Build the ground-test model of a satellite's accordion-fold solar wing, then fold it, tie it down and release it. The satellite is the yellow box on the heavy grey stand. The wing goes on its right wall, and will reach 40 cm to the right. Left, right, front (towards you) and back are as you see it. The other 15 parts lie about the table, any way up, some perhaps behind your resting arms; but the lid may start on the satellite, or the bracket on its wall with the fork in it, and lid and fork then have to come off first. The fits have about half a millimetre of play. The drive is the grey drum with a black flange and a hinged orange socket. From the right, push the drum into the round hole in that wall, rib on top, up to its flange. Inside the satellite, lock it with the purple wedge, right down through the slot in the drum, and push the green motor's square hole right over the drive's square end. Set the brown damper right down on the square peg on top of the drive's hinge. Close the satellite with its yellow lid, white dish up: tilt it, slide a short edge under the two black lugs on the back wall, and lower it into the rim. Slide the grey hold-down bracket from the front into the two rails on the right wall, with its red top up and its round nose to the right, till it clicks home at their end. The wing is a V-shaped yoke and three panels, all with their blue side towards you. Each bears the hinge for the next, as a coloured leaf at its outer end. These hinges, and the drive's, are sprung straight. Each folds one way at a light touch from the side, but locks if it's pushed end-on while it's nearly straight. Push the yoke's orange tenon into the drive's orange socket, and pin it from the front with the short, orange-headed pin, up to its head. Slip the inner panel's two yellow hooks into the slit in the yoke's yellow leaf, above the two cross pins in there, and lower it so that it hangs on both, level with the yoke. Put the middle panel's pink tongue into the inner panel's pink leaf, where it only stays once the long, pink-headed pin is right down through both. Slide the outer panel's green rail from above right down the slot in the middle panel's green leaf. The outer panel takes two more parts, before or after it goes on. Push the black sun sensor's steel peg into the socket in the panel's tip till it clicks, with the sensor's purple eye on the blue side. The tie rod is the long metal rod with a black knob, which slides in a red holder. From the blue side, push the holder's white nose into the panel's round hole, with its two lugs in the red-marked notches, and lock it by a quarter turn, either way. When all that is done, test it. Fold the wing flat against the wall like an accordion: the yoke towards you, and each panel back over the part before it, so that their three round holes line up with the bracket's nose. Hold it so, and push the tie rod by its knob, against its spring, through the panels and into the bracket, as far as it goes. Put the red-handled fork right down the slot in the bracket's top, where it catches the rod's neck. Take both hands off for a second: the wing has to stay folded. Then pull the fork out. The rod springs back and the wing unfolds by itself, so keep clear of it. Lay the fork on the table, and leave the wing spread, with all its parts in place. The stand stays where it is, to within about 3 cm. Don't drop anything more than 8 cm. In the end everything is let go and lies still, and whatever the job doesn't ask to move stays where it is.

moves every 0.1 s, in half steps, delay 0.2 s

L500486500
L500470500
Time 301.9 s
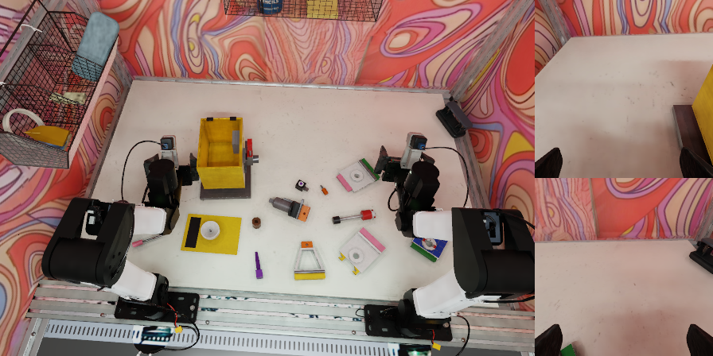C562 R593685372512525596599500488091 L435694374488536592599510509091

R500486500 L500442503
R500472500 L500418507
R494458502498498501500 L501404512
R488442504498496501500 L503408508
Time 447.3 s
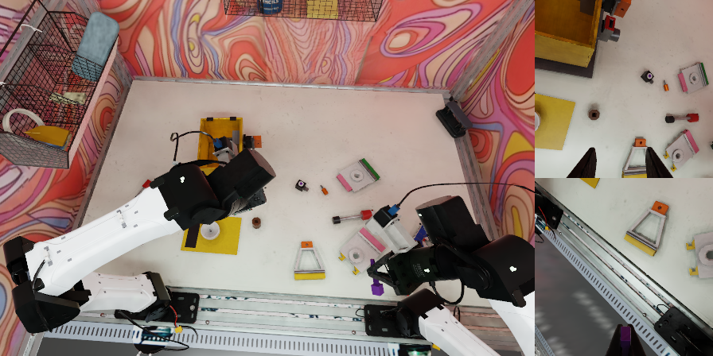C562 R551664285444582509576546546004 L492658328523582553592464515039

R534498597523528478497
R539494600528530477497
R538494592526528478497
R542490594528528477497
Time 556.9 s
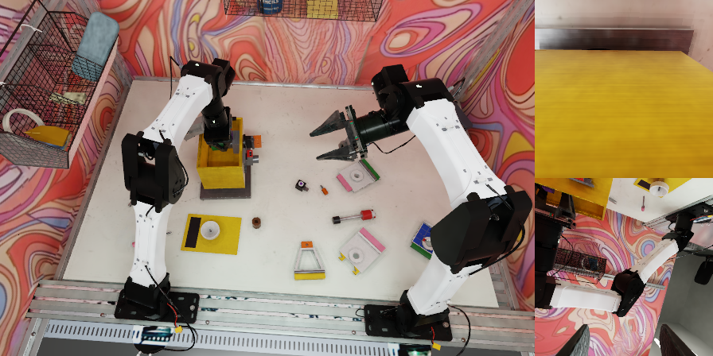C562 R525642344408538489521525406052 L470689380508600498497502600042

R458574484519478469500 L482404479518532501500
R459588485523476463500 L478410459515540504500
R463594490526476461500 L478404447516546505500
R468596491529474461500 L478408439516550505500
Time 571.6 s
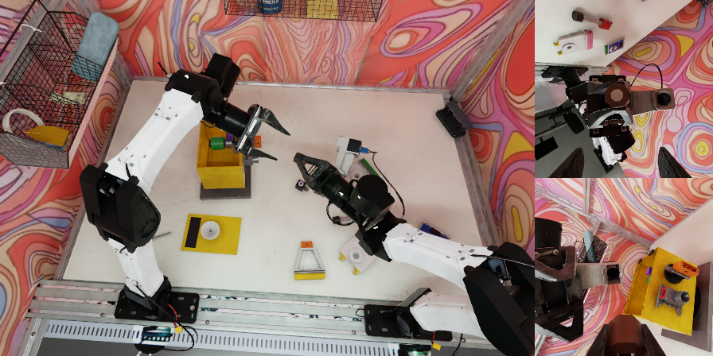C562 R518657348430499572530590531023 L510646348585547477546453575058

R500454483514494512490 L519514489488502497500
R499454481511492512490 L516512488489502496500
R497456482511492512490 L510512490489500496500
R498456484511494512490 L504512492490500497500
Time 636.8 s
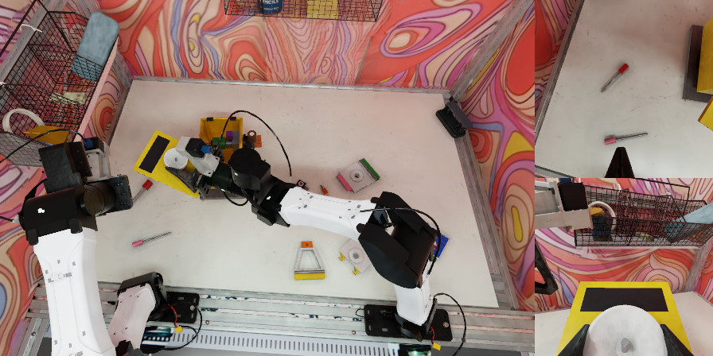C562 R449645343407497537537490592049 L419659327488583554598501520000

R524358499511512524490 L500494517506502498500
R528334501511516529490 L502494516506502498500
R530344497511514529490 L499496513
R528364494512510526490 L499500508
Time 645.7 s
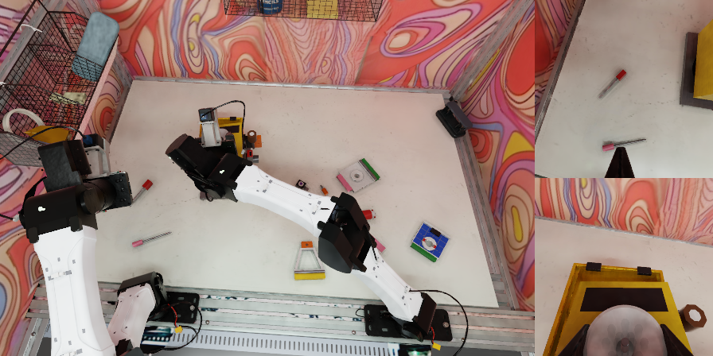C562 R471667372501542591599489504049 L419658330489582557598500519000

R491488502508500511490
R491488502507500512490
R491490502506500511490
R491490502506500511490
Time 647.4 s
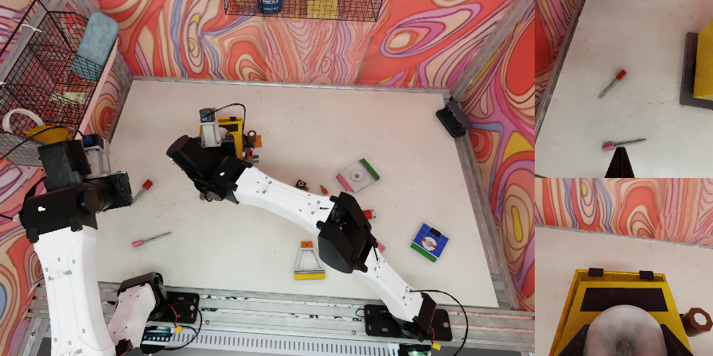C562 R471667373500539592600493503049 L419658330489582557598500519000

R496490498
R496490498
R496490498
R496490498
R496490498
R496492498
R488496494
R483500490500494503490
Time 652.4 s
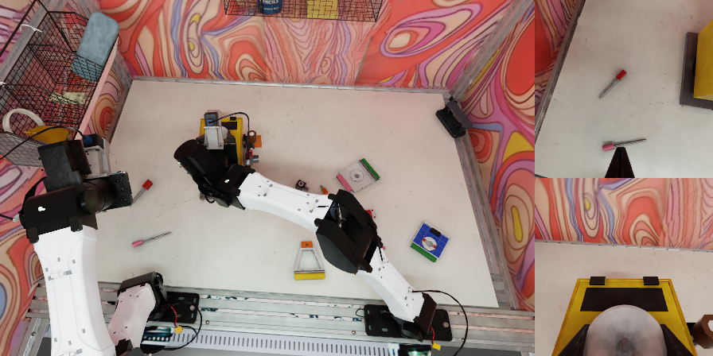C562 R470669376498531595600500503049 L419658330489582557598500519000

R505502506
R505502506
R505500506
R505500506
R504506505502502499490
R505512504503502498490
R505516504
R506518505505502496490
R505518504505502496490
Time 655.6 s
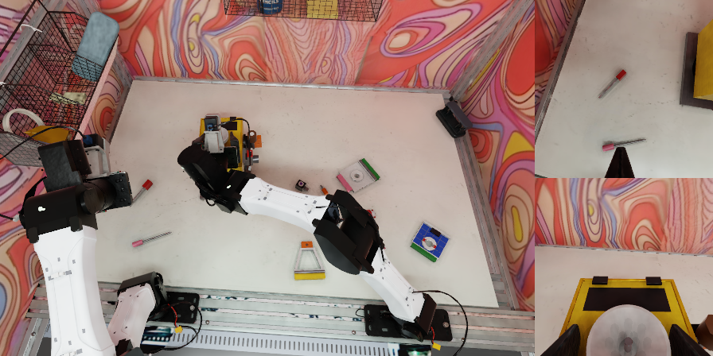C562 R470670375496526597600500504066 L419658330489582557598500519000

hold
R503496483 L497500500500500500540
R502492469 L497502500500500500540
R512482452 L514500512496510501537
R517462435500502500500 L532500523493520500513
R539448452496502498500 L547498533488528501507
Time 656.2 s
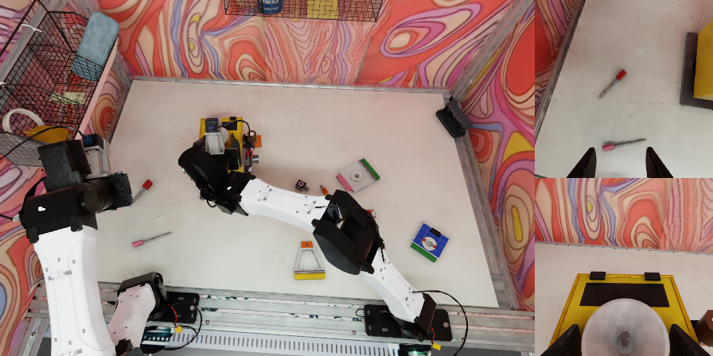C562 R470671374497526596600499504066 L419658330489582557598500519042

R559436479494504495500 L553494535488530501500
R578436505492506493500 L550490530490528503500
R589446519488506491500 L552492526490528503500
R591460525484502489500 L554492522490528503500
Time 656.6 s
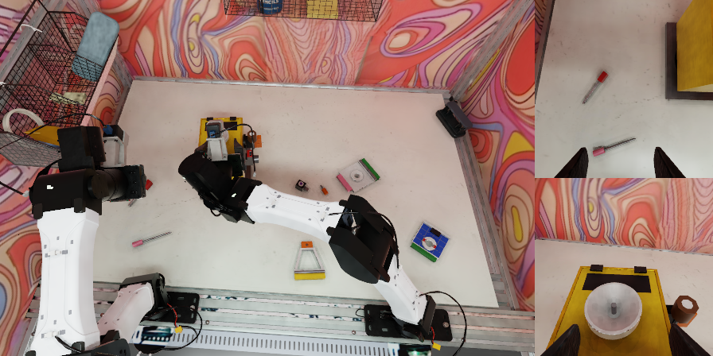C562 R474664367496528596600498505066 L427659335499585552600499504051

R587470523482500486500 L557492523490530503500
R557484510486498488500 L537496513492520503500
R557486503484496489500 L540498510492522503500
R563486501483494487500 L549498509492524506500
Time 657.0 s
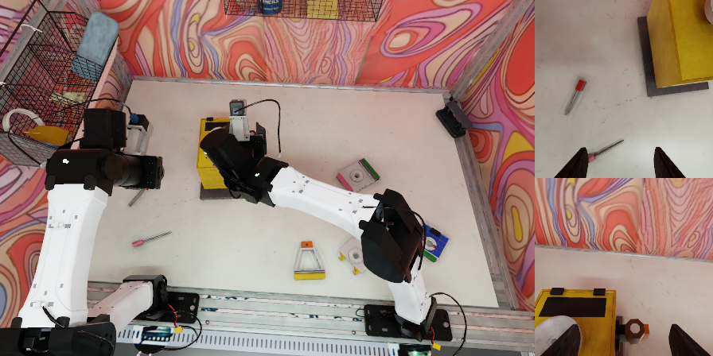C562 R488656373500532595600496501066 L436659340506588547599499488051

R578480502481494487500 L565498514489532506500
R565478504486498491500 L546498511492522506500
R566476499487498492500 L542500506492520506500
R567482490484496489500 L550500503492524506500
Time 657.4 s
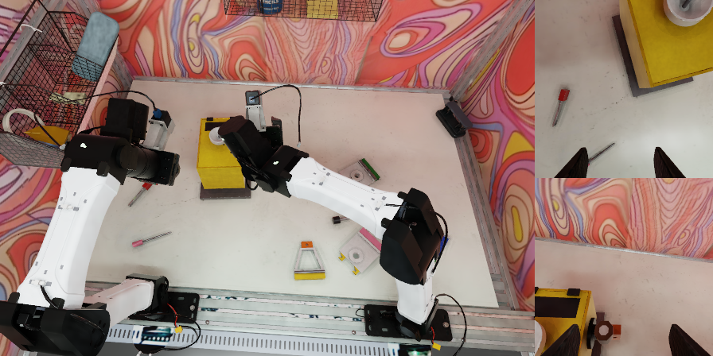C562 R498653374501539592600492503066 L445660342512590542597499475051

R579486489482494489500 L566500506490530507500
R563486491486496491500 L548502504492522506500
R568484487484498492500 L547504500492522506500
R567488480484496492500 L554504495492524506500
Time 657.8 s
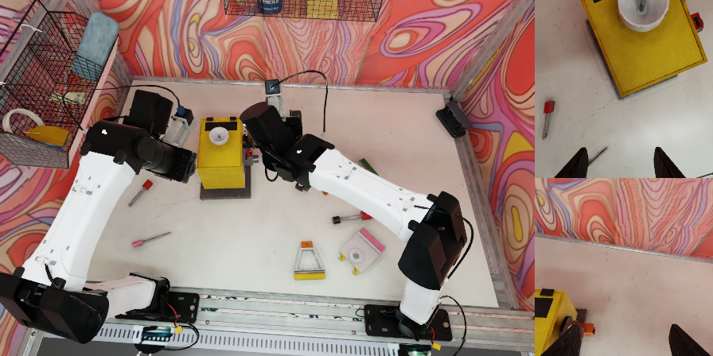C562 R509649375501544590599490503066 L454660343515592536593500462051

R581490478480496490500 L569504496490530507500
R566492481484496492500 L551506495493524508500
R565492477484496495500 L548510492492522509500
R566500469481494494500 L555512487492524509500
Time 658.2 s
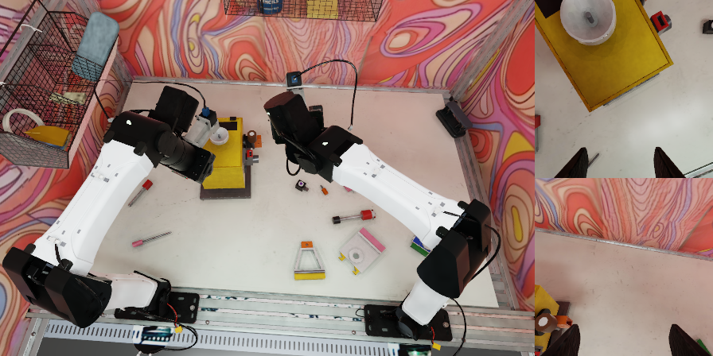C562 R520645374502549587599488504066 L464662344518594531587500451051

R579504462477494492500 L572514487490530510500
R561500472482498493500 L552512489493522508500
R558504464484496495500 L548516484493522508500
R559514459482496496500 L553518478494524509500
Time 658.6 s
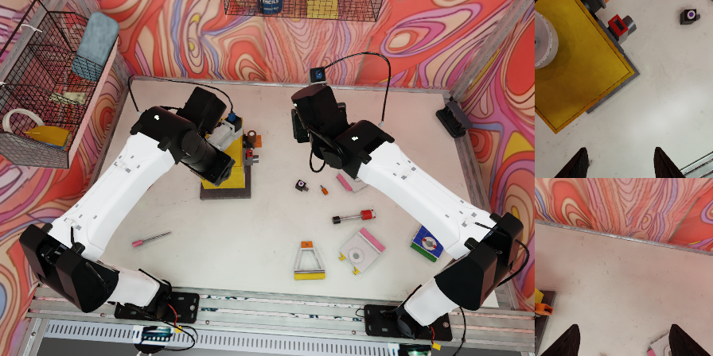C562 R531643371503554584599488505066 L474664342519595524580500439051

R573520451479496495500 L571526475493530510500
R560510463483498497500 L554522482494524509500
R554512458483496497500 L549522482494522509500
R552520452482494499500 L553520478496522508500
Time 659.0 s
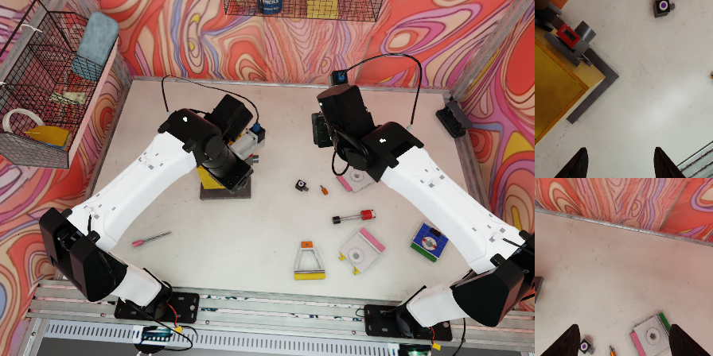C562 R541643366503560580599487506066 L484668338519597518571500429051

R567530443478494497500 L569526472496528508500
R553522454482496499500 L555522474496524508500
R545520450483496500500 L551524475498522507500
R540526443481494501500 L553524471499522508500
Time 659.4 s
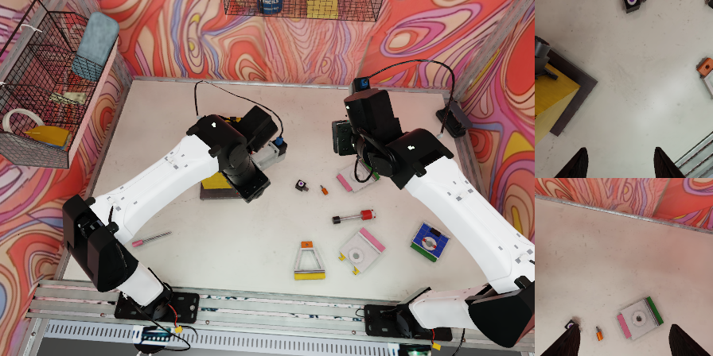C562 R551644359503565576599488507066 L493672334517598512561500421051

R553536434477494502500 L563530464499526508500
R542526446481496501500 L552524469498522507500
R537526443482494503500 L546526468499520508500
R534534438481494504500 L548524464500522507500
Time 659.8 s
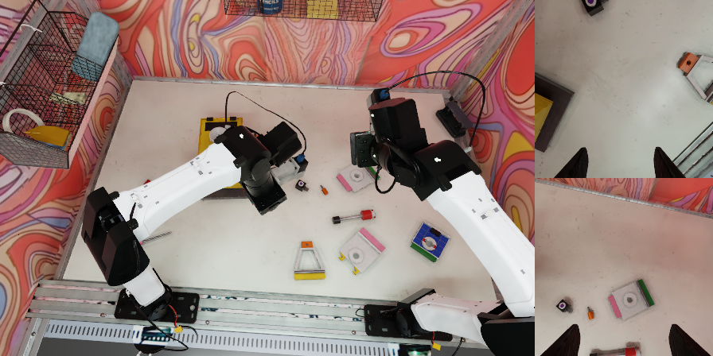C562 R559646352501570572599490508066 L501677327514599508551500414051

R544544425478496504500 L557530456499526508500
R532532439480496503500 L547526463498522507500
R524528442482494503500 L542528462499522508500
R522532442481494504500 L541528458499522508500
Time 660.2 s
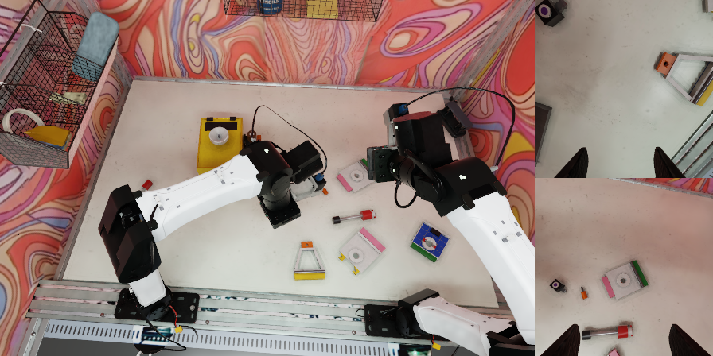C562 R566650343499574568599494508066 L509681320512599505540500408051

R527542433479496505500 L547532446500526510500
R518532444484496505500 L538526454499522508500
R513528451485496503500 L534528455499522508500
R510528456485496503500 L532530452499522508500
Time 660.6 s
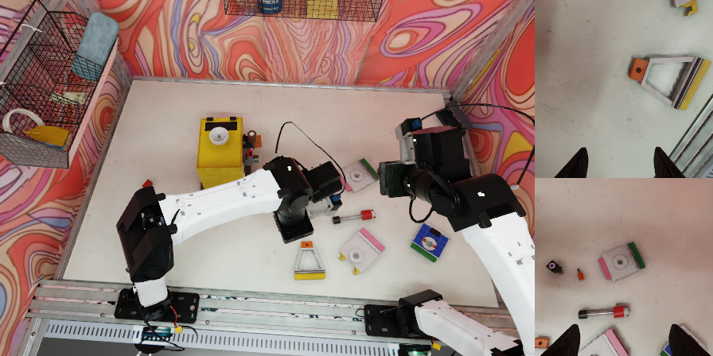C562 R571653335497577563600497509066 L516686312509600503529500404051

R513534453484496505500 L538536440500526510500
R510528460485498503500 L530530450500522510500
R503518473488496504500 L526530454502520509500
R497512482491496502500 L519526461500516507500
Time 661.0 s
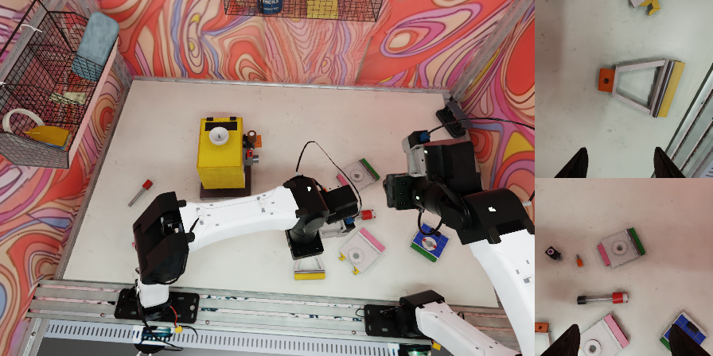C562 R574655329495579561600499509066 L521691304505600501518500402051

R497512490491498502500 L519528461500516507500
R497512490493498500500 L516530461502516509500
R497512490493498500500 L511524472500512507500
R498512491492498499500 L508522484502508506500
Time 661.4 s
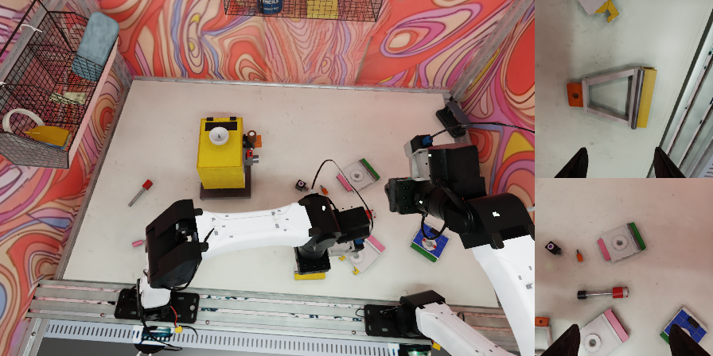C562 R574656328494580560600500509066 L524695297503600500510500400051

R498510491493498500500 L504520492501506504500
R498510491493498500500 L502524493502506506500
R498510491493498500500 L498528491502506506500
R498510491493498500500 L496530491500506507500
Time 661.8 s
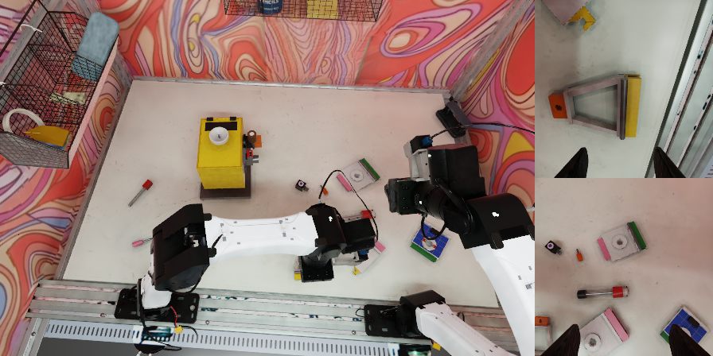C562 R574656328494580560600500509066 L526697294503600500506500400051

R498510491493498500500 L493532490502506509500
R500508493494500499500 L491534492500506510500
R501508494 L488530491500506510500
R501506494 L487526492500504510500
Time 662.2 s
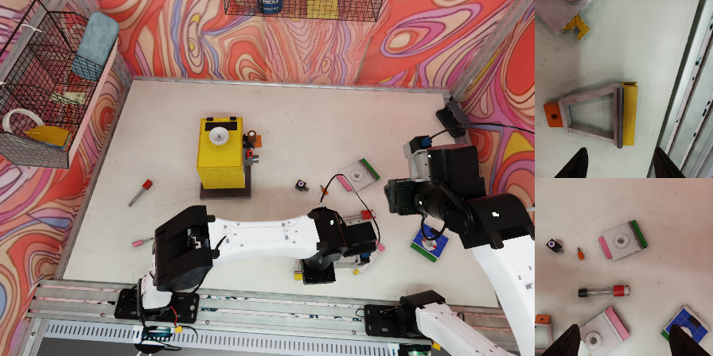C562 R574657327493581559599501510066 L528699293504600500505500400051

R499506496 L486520495500504510500
R498506494 L488516497500504510500
R499506496 L486516495500504510500
R499506496 L486516495500504510500
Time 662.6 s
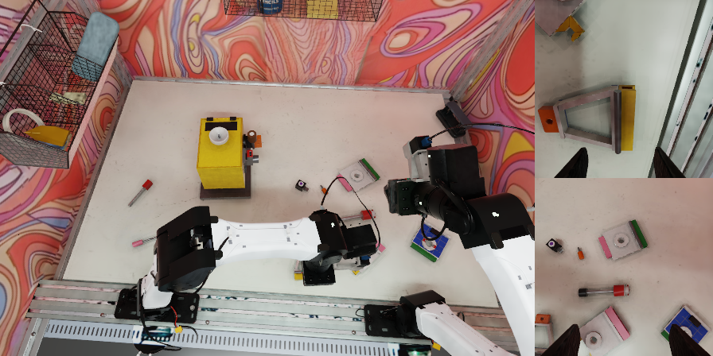C562 R574657327493581559599501510066 L528700293504600500504500400051

R499506496 L486516495500504510500
R499506496 L488516497502504509500
R498506494 L488516497502504509500
R499506496 L486516495500504510500
R499506496 L486516495500504510500
R500506497 L486516495500504510500
R498506497 L485516496500504510500
R498506497 L485516496500504510500
R498504497 L485516496500504510500
R500504497 L485516496500504510500
R500506497 L485516496500502510500
R500506497 L486514495500502510500
R498506497 L488510497500502507500
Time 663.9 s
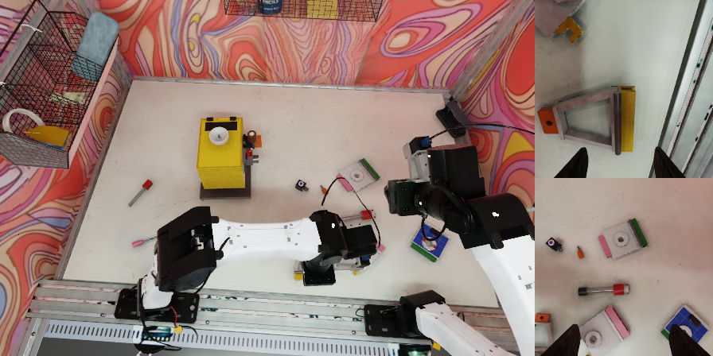C562 R574657327493581558599501510066 L528701293504600500504500400051

R498504497 L490506497500502507500
R500504497 L490504497
R500504497 L490504497
R500504497 L492504499
R498504497 L492504499
R499504498 L492504499
R498504497 L492504499
R500504497 L492504499
R500504497 L492502499
R500504497 L494500499
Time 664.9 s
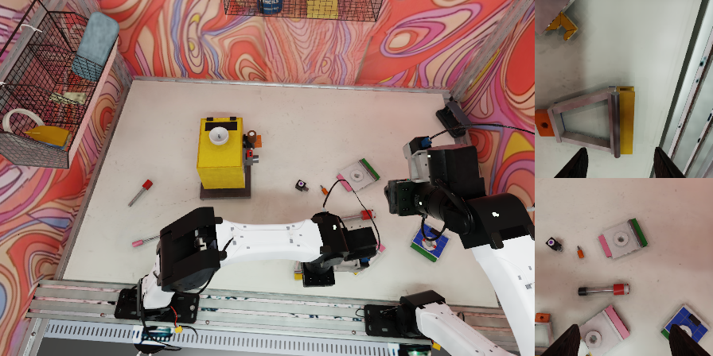C562 R574657327493581558599501510066 L528702292502600500503500400051

R498504497
R498504497
R499504498
R499504498
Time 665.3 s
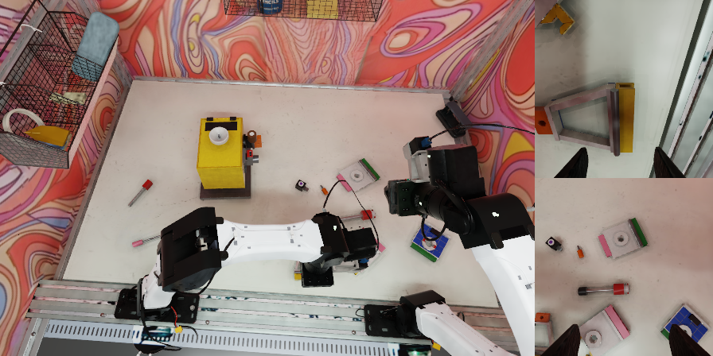C562 R574657327494581558599501510066 L527702292500600500503500400052

L501510502
L500522503
L500534503
L500538503
L505532504
L508524504
L508520504
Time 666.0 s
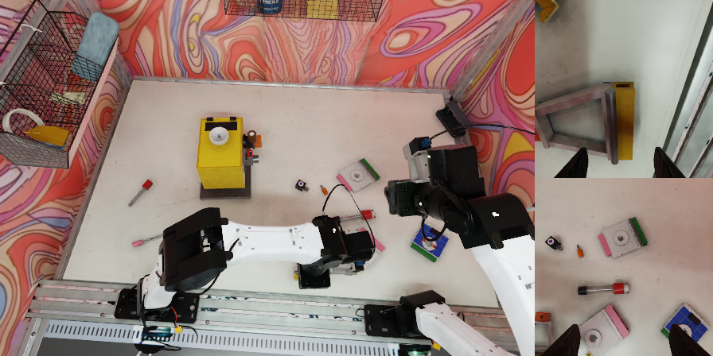C562 R574657327494581558599501510066 L525707292497600500502500400052

L506518505
L506520505
L505522504
L504520505
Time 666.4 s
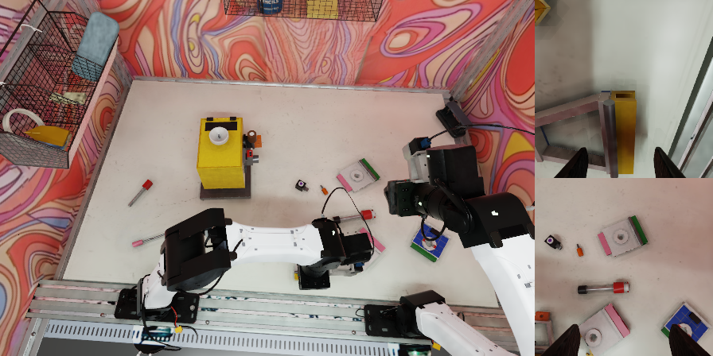C562 R574657327494582557600501510066 L525709292498600500502500400052

L504518505
L504512505
L504508505
L502506503
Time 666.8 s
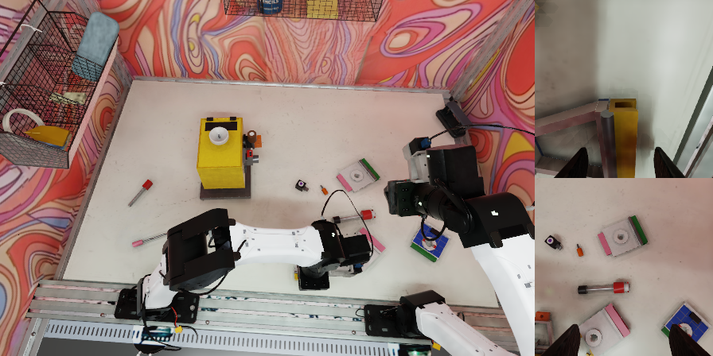C562 R574657327494582557600501510066 L526712292498600500502500400052

L501506504
L501506504
L501506504
L501506504
L501506504
L501504504
L501506504
L501506504
L501506504
L501504504
L501504504
L500504503
L500504503
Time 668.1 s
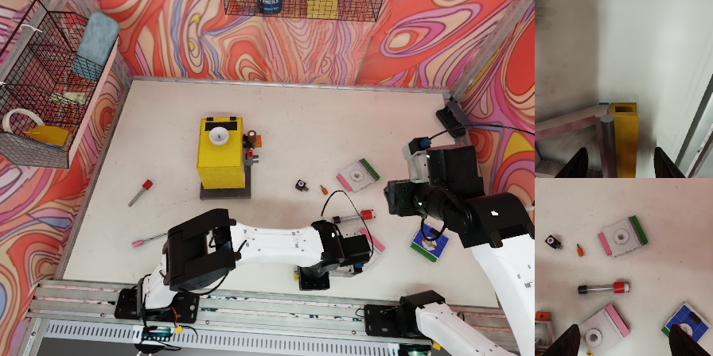C562 R574657327494582557600501510066 L526712292499600500502500400052

L500504503
L501502504
L501502504
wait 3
L501502502500498500460
L500500500500498500460
L500500500500498500466
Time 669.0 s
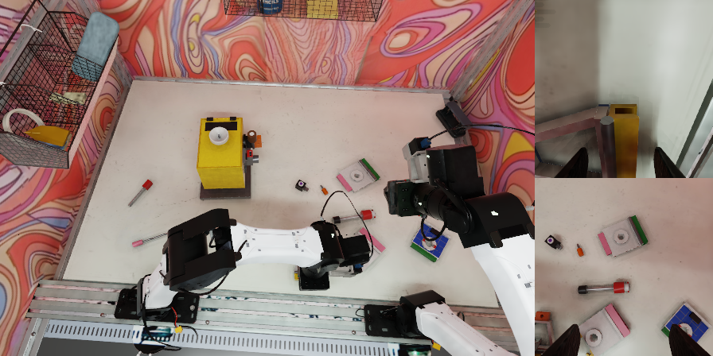C562 R574657327494582557600501510066 L526712292499600500502500400043

L500500500499498498478
L500500500499498498478
L500500500500500500478
hold
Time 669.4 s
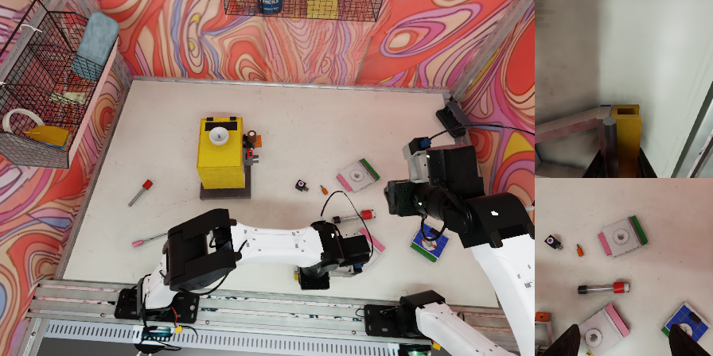C562 R574657327494582557600501510066 L526713292499600500502500400023

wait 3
R480490507496494508525 L503484500499498498490
R459480512491490519525 L503468500
R434464519487486529514 L492458486499496496490
R417450519487484539500 L483448470500494493490
R430460509489488536500 L483450470500492493490
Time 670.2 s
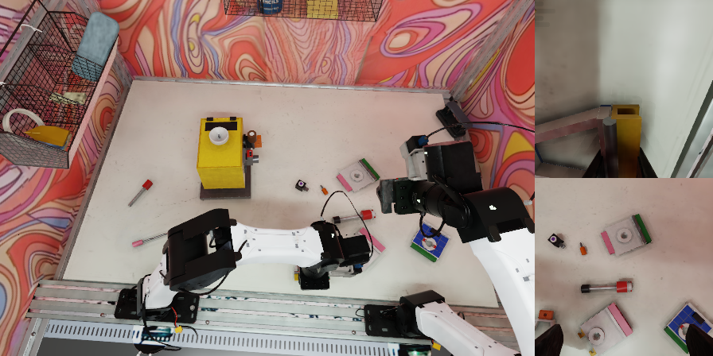C562 R572657328491583554599504511090 L526712292498600500502500400023

R428458503486488538500 L477458465504488485490
R422456503482486540500 L476474463508484477490
R432460505483488535500 L477482472508484477490
R428460503480486537500 L517470500514484465490
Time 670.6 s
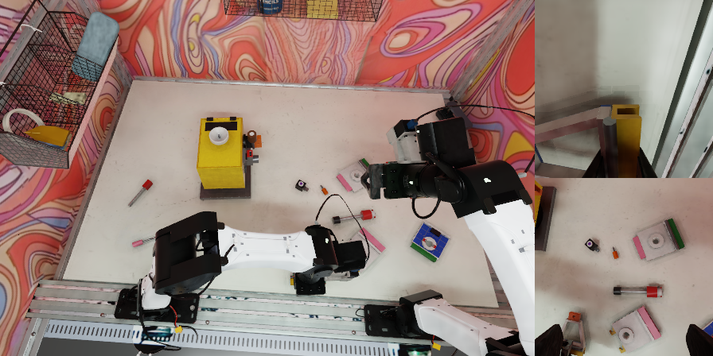C562 R561652332475584548597520516091 L521710288500600501504501400023

R422458498477486539500 L560458531517482453490
R433460497482486533500 L561458532515484457490
R428458496480486537500 L563450538517486453490
R424454494475486541500 L566444543519484449490
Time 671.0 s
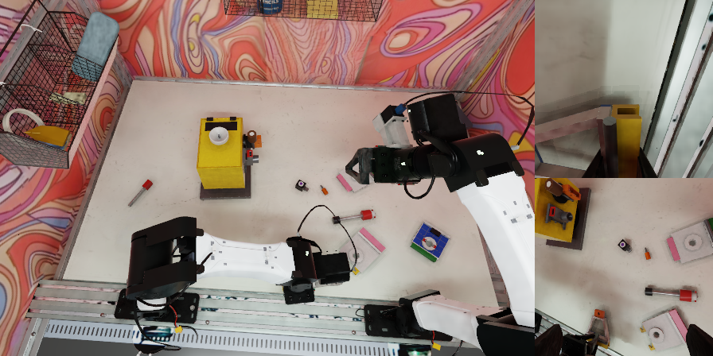C562 R551647335459583538591536519091 L519710286509599506510505401023

R436460495479488533500 L554448537518486457490
R432458495474486536500 L559436543519484451490
R428454491471486539500 L563428548519484449490
R416444494466484545500 L562416554522480442490
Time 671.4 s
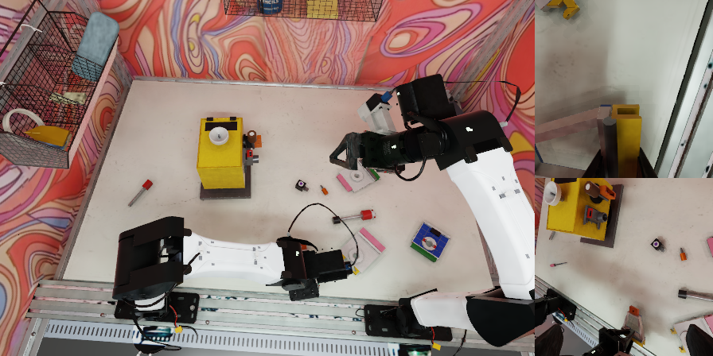C562 R542643337445579528584551520091 L525707290524596514515510402023

R411442494463482547500 L566406559524478438490
R417444489462482546500 L564396560524476435490
R422444485460482544500 L559390561523476433490
R434450481462484540500 L555382561522474432490
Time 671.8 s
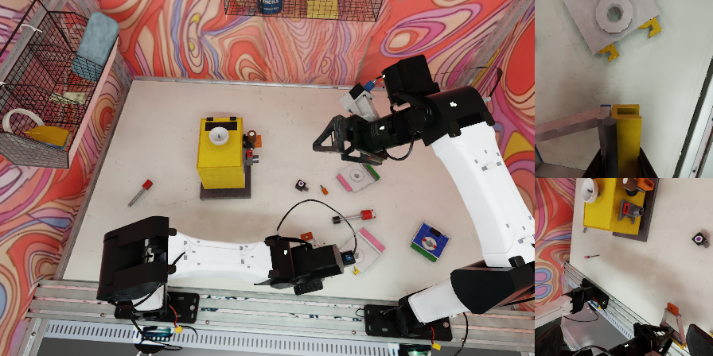C562 R531637339431571514572567516091 L530702295541588524523516404023

R444452482466486535500 L549376560523474431490
R457460482470488530500 L541370559522474429490
R464462484475490526500 L534366557521474430490
R475470483481492521500 L524360557519472429490
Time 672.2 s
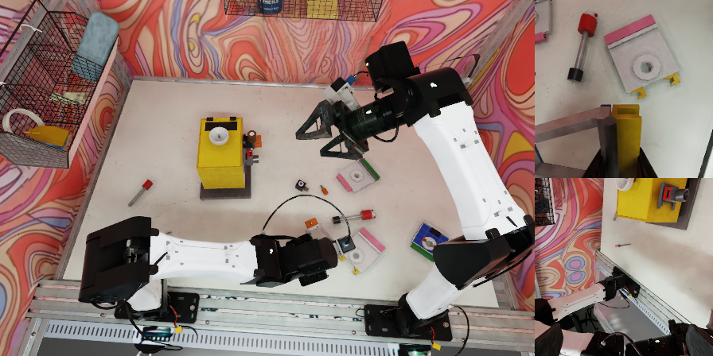C562 R521632339420560500560580508091 L535693302557574536535518408023

R484478485486494515500 L519354556519472429490
R491482487491494512500 L509352553518472427490
R493484490494496509500 L501350552518470427490
R494486492496496508500 L490350550515470427490
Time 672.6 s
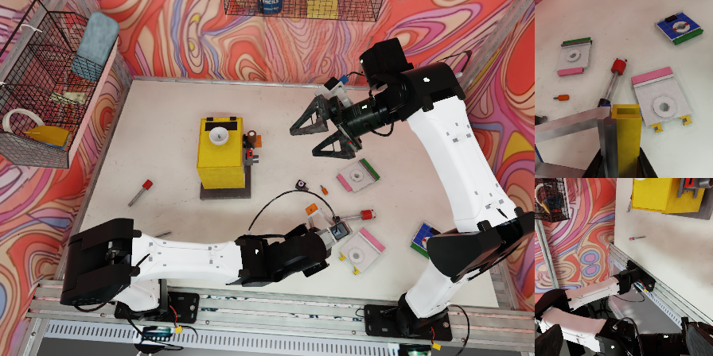C562 R518630339416554494554584504091 L537682308568555548548516414023

R494486492496496508500 L481348549514470425490
R494486492496496508500 L470348547514472425490
R494486492496496508500 L462348543514472425490
R494486492496496508500 L453350537511472424490
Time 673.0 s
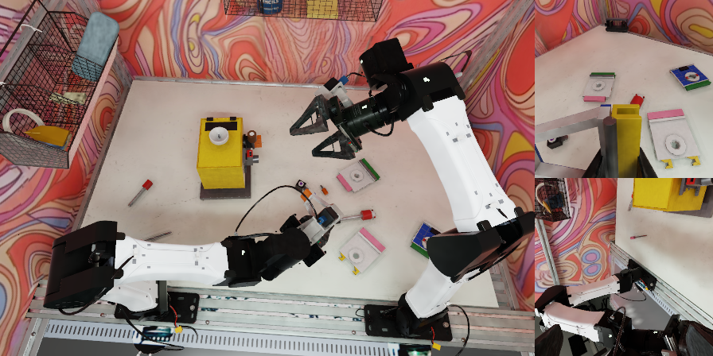C562 R518630338416554494554584503091 L535669314572534560561509421023

R494486492496496508500 L444352536511472424490
R495486494496496508500 L438358538510472426490
R495488496498496507500 L432364540510470426490
R496494498 L437372549507466428490
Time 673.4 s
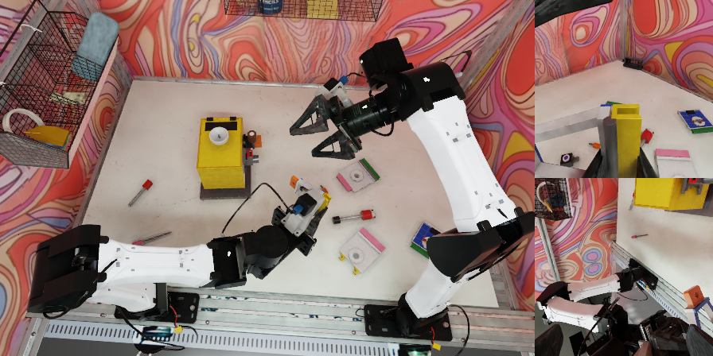C562 R518629338415553493553585503091 L529656319571513570570496429023

R499498498 L440380554505466432490
L452400543504474445490
L458412541503476450490
L466420535504478455490
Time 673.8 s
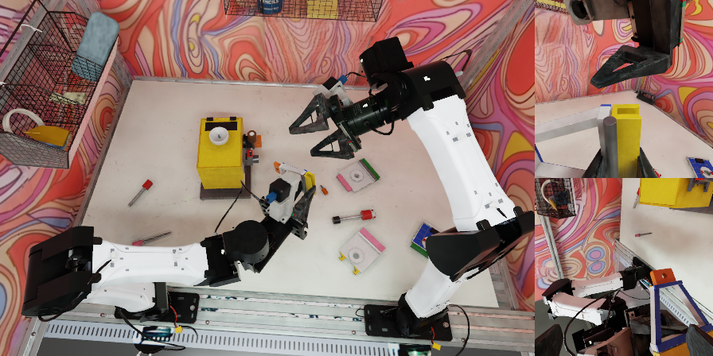C562 R517628338415551492551586503091 L522645326560495580578481441023

L467424537504478458490
L475428526504484462490
L475428523506486464490
L477432519506488464490
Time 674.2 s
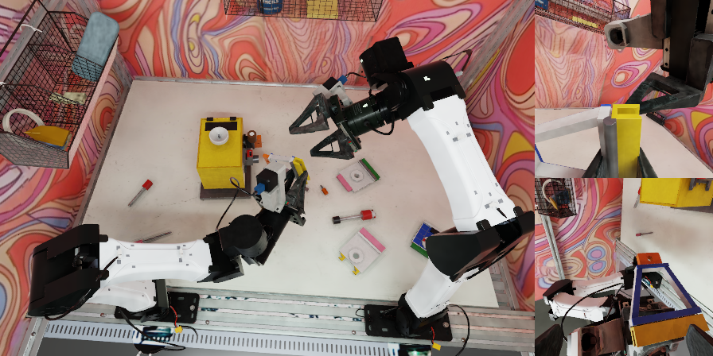C562 R517628337414551491551586502091 L518641331549489586582472450023

L480434520505490466490
L480436517505490466490
L479436515505492469490
L479440515505492469490
